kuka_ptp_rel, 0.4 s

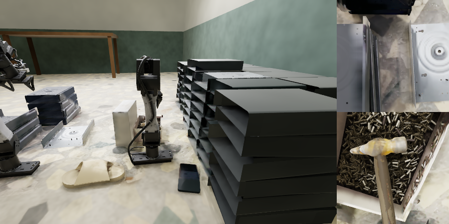R joints -7 80 77 -81 -2 -18, 244 -332 195, 11 3 -99, 21 -98 0, 51. L joints 12 77 99 -85 7 12, 271 347 320, 47 -1 -88, -3 -100 0, 92. Camera -682 -289 514, 92 -14 -36, -15 -99 0

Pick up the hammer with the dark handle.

R: PTP_REL {A1 1.55, A2 0.29, A3 -6.35, A4 2.27, A5 0.69, A6 -1.98}
R: GRIP(50.4)
